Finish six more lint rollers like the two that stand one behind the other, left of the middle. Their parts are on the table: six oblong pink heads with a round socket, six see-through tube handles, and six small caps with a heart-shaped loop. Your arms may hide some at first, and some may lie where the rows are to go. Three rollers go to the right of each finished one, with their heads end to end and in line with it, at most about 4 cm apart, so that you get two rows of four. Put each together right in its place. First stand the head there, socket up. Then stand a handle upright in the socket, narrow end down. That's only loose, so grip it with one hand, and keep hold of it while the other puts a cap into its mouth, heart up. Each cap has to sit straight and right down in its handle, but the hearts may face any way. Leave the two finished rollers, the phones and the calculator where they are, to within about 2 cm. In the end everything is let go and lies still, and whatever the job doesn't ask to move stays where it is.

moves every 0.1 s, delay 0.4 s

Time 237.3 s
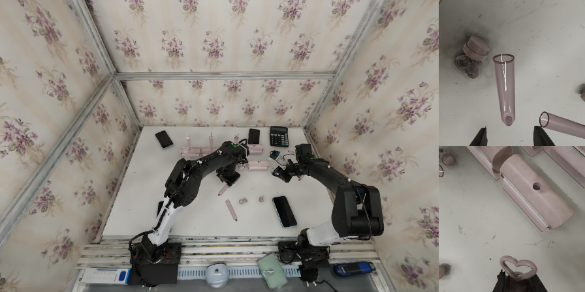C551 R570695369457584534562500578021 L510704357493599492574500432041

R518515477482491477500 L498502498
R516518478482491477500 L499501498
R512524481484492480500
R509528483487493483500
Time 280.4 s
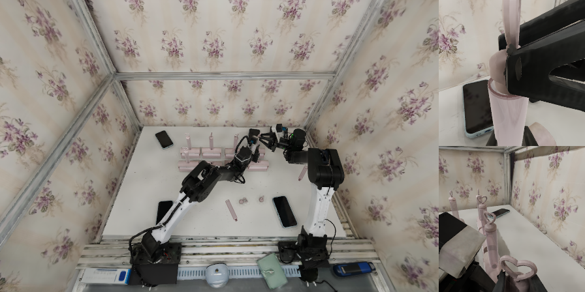C551 R554673411407500536536499593021 L554693413556512582583500444020

R501467496509500499500
R502466496506500500500
R503465496504499500500
R504463496499499501500
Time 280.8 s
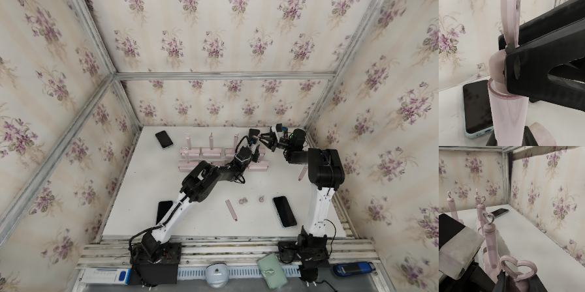C551 R554673412407501537537501593021 L554693413556512582583500444020

R506461496493499501500
R508459496489499502500
R509457497486498503500
R510456498488499503500
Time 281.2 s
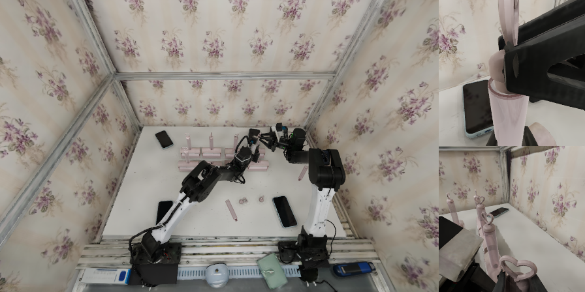C551 R554673412408503538538505592021 L554693413556512582583500444020

R511455498490499503500
R508459497494499502500
R504464497497498502500
R503464497502498502500
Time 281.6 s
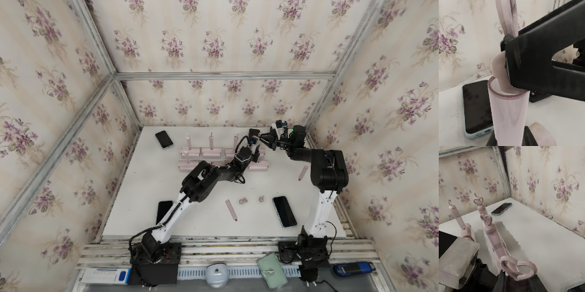C551 R554673412408509538539526588021 L555693413556512582582500443020

R501468498506498501500
R500471498508498501500
R499473498509498501500
R498474498509498501500
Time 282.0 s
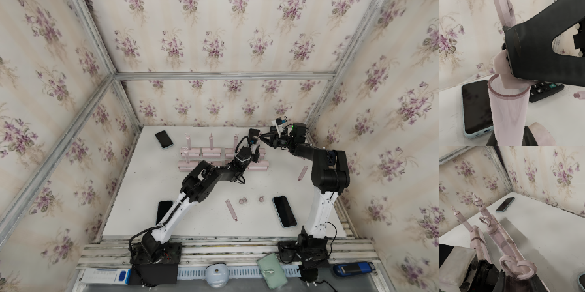C551 R555673412408515536539542582021 L555693413556512582582500443020

R497477498509498501500
R496480498510498501500
R496482498510498501500
R497483499509498501500
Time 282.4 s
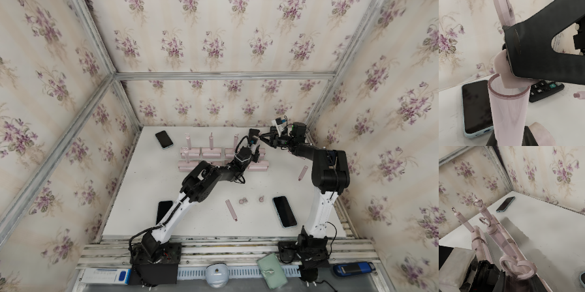C551 R555673412408515536539544581021 L555693413556512582582500443020

R498483499509498500500
R497483499508498500500
R498483499508498500500
R498483499508498500500
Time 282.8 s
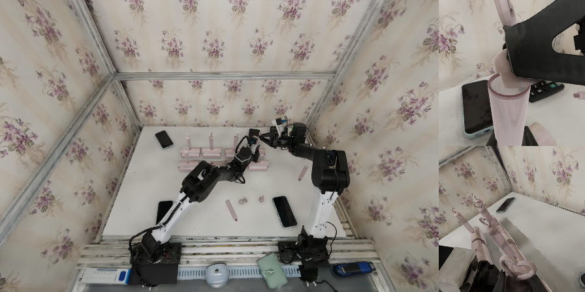C551 R555673412408514536539543581021 L555693413556512582582500443020

R497483499508498500500
R498483499508498500500
R498483499508498500500
R498483499508498500500
R498483499508498500500
R498484499507498500500
R498485498506498500500
R498487498505498500500
R498488498504498501500
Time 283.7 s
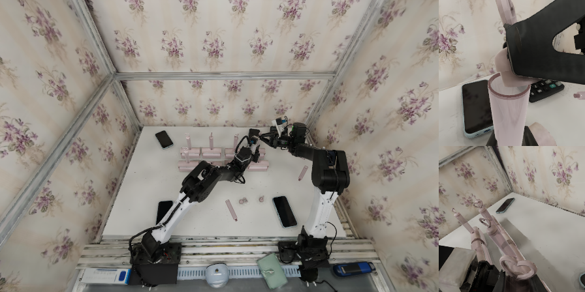C551 R555673412408514536539543582021 L555693413556512582582500443020

R498489498503499501500
R498491498
R498495498
R499500498
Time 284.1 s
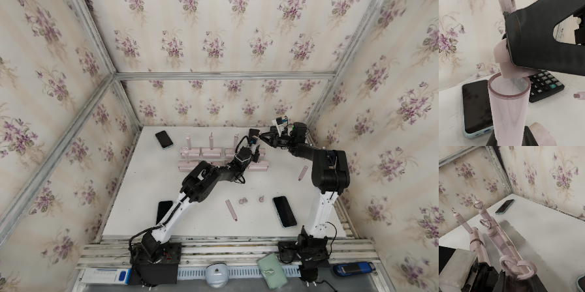C551 R555672413408513537539540583021 L555693413556512582583500444020

R500503499
R500504499
R500504500
R500504500
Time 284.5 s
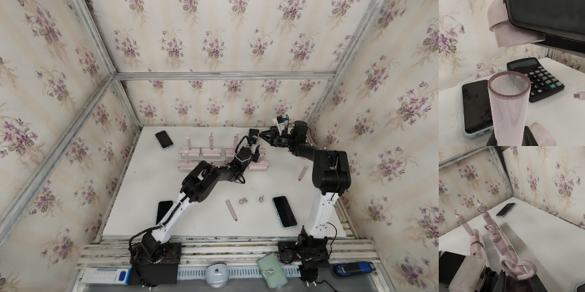C551 R554668412408511537538536585021 L555693413556512582583500444020

R500504500
R500504500
R500503500
R500503500
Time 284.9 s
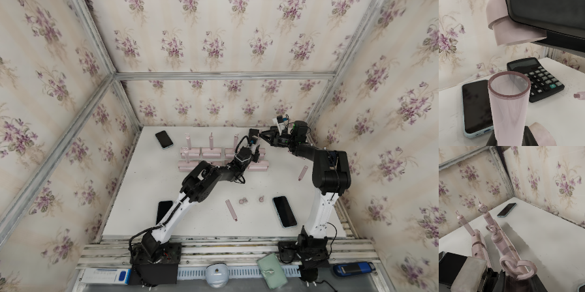C551 R554668412407511536538537585021 L555693413556512582583500444020

R500502500
R500502500
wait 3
R500504501
R500507501501499500500
R500509501
R499512500
R500516500
R500518500
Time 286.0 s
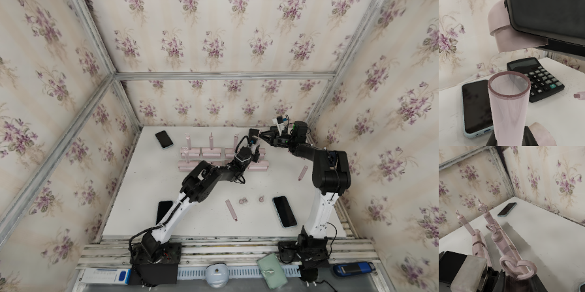C551 R554669412407511536538538585021 L555693413556512582583500444020

R500518501
R500518501
R500517501
R500515501
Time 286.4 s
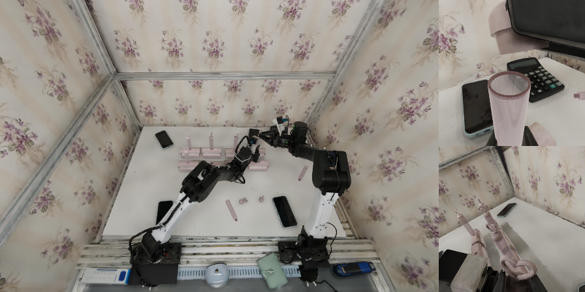C551 R554669412407510536538536585021 L555693413556512582583500444020

R500514501
R500513501
R500513501
R500513501
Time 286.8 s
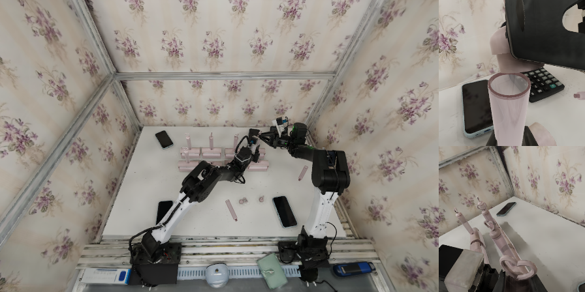C551 R554671412407510536538536585021 L555693413556512582583500444020

R500514502499499500500
R500512502
R500506503502500500500
R500506504
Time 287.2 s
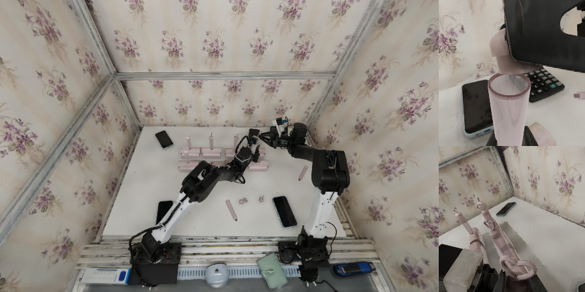C551 R554671412407510536537536586021 L555693413556512582583500444020

R500506505502500500500
R500506505
R500506505501500500500
R501506506501500499500
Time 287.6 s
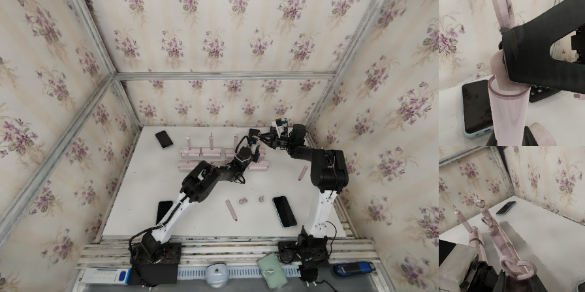C551 R554673412407510536537535586021 L555693413556512582583500444020

R500505505
R501505505
R501505504503501499500
R501506504506501499500
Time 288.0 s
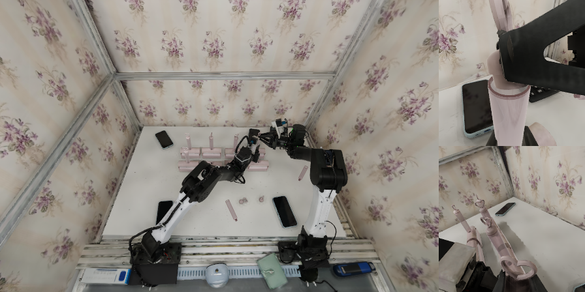C551 R554673413407508536536532588021 L555693413556512582583500444020

R501506503511501499500
R501506501515501499500
R501505500517502499500
R501504500517502499500
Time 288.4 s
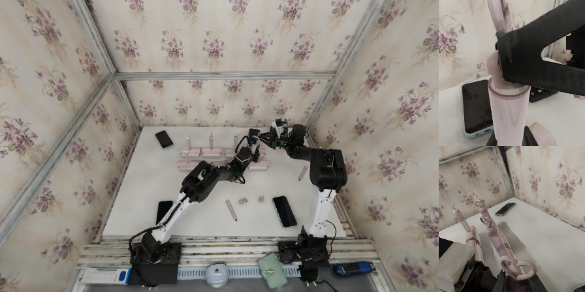C551 R554673413407508535536530588021 L555693413556512582583500444020

R501504500516502499500
R501504500515501499500
R501503501511501499500
R501504501506501500500
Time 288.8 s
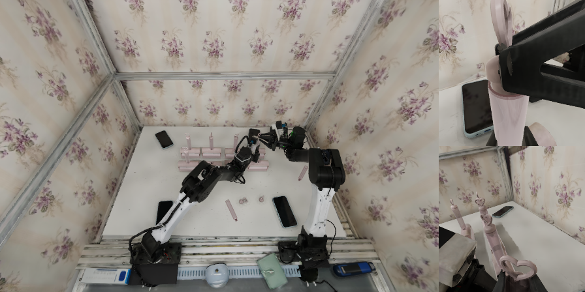C551 R554674412407504536536517592021 L555693413556512582583500444020

R501504502
R501504502
R501504502
R501504502
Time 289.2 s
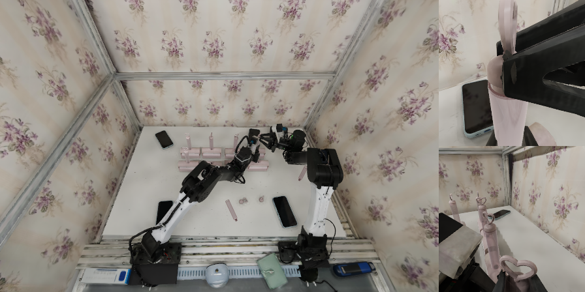C551 R554674412407499536536503593021 L555693413556512582583500444020

R501504502
R501504502
R501504502
R501504502
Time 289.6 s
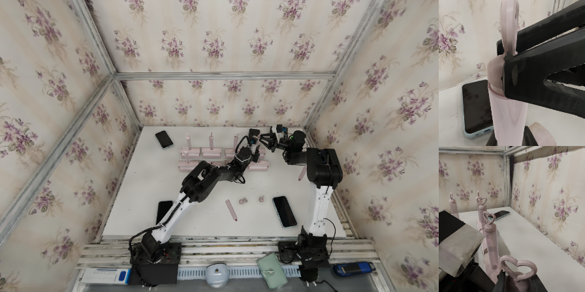C551 R554674411407498536536500593021 L555693413556512582583500444020

R501504502
R501504502
R501504502
R501504501
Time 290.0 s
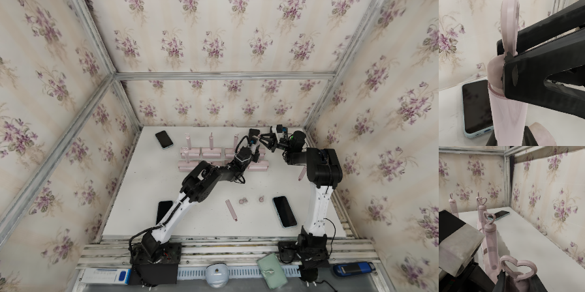C551 R554674411407498536536500593021 L555693413556512582583500444020

R501504501
R501503501
R501504501
R501503501
R500503501
R501503501
R501503501
R501503501
R500503501
R500503501
R501503501
R501503501
R500503501
R500503501
R500503501
R500503501
R500503501
R500503501
R501503501
R501502501
R500502501 L500499500500500500540
R500503501 L500500500500500500540
R500503500 L501491501502501498540
R500503500 L503483502505501496519
R500503500 L503484501505501496511
R500503499 L503484501505501497500
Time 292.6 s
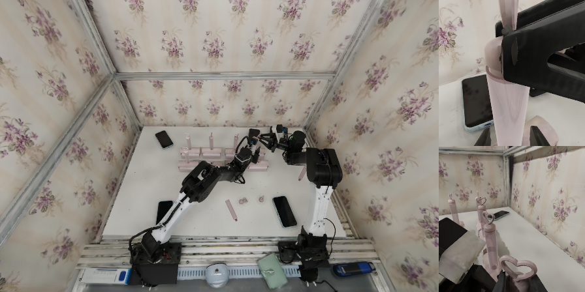C551 R554674412407498537537501593021 L554696413555517582583500444046

R500503499 L503484501505501496500
R500503499 L503484502504501496500
R500503499 L502485502504500496500
R500504499 L502486502504500496500
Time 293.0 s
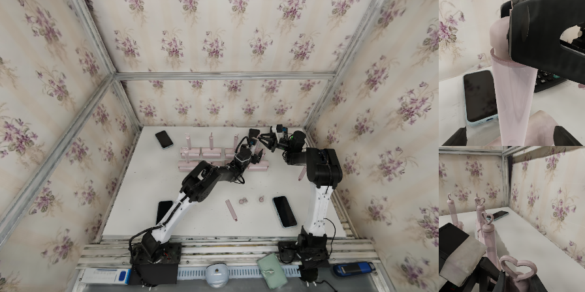C551 R554674412407498537537501593021 L553697413555518582583500444076

R500505499 L501487502503499497500
R499505499498499499500 L501475502504499496500
R500506499 L501463502505499495500
R500506499 L501459501505500495500
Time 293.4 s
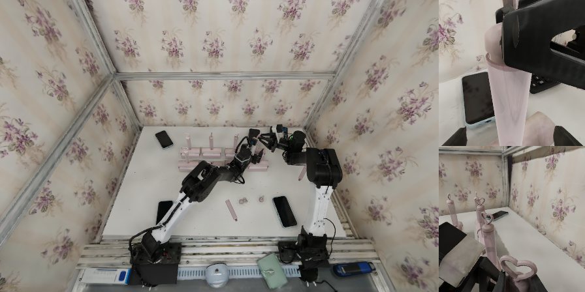C551 R554674412407498537537501593021 L554696412556516581582501443076

R499506499497499499500 L500456500505500494500
R499505499497499499500 L496458494505500495500
R500505499497499498500 L491458488504499495500
R499504499497499498500 L487462481504499496500
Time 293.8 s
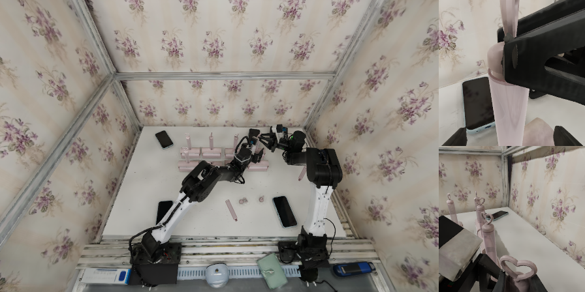C551 R554674412407498537537501593021 L554694413556514582582500443076

R500503499497499499500 L485468478503500497500
R500503498498499499530 L484473472499500498500
R500503498498499499530 L483475467496500498500
R499503497498499499519 L490477462489500498495
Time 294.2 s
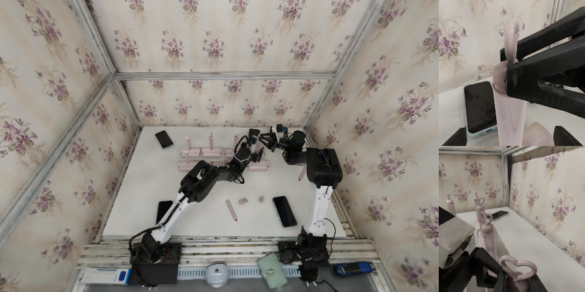C551 R554674412407498537537501593021 L553691411556512582582500443076

R498494496503497499500 L498478459482499497495
R498464495514496499500 L507486457477498498492
R498444494520496499500 L510498454473496500494
R498443494520496499500 L504509465477495502500
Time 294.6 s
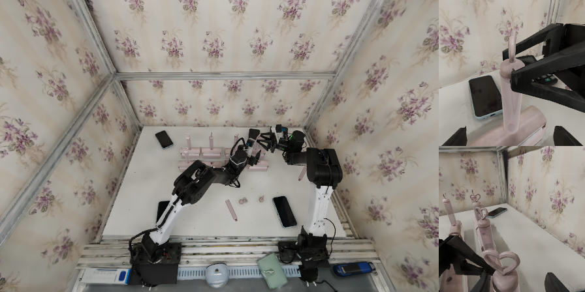C551 R554679413408502540540510591050 L548688403557515581582500442076

R498438493521496499500 L501515465475493504495
R498439492521496499500 L498512465475491505495
R498447493519496499500 L496501473480491503500
R498448492519496499500 L491491470481490503495
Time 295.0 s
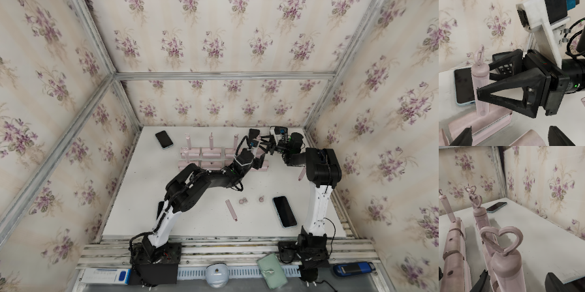C551 R554681413409504540541514590050 L553682390559525576580487442067

R498446491519496498500 L484490468479489503495
R497437487517496494500 L473493466476487504493
R497430484515497490500 L467494463474487505495
R485432479512497485500 L462497465474486506493
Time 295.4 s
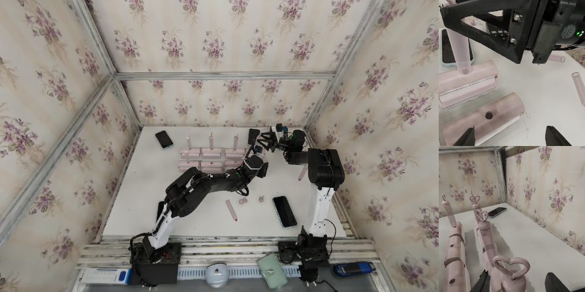C551 R554675413409502541541509591050 L555689380555545571583480448061

R473441476509497482500 L460499466475486506495
R470460478505497483500 L466500472479489506500
R466482476501496481500 L466502468478489506495
R468496476499497479500 L466502464476489506495
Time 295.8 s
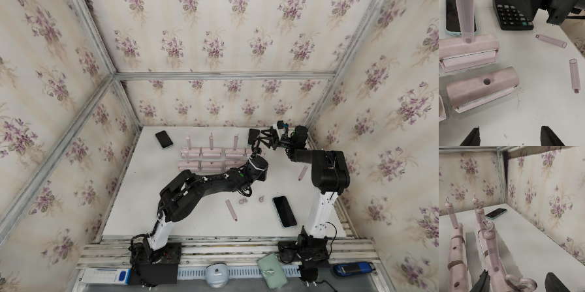C551 R554666410409505541541503591050 L551688371548560564588473461052

R478494481501497483500 L471499469481491505500
R479492477503496482500 L471498466480490505500
R480489476506495481500 L471499463478489506500
R478492473506494479496 L468502457475488507500
